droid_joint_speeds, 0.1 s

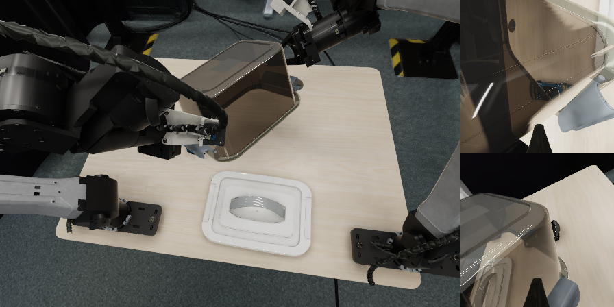R joints 23 114 93 -52 -61 -41, 333 -12 186, -21 86 -46, 89 -2 -45, 0. L joints -68 50 50 -56 -26 39, 152 133 202, 60 -29 -75, -77 5 -63, 0. Camera -81 1 556, 44 12 -89, 13 -99 -6

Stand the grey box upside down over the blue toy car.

[0.09, 0.18, 0.13, 0.13, -0.08, -0.14, 1.00, -0.29, 0.13, 0.04, -0.28, -0.45, -0.42, 1.00]
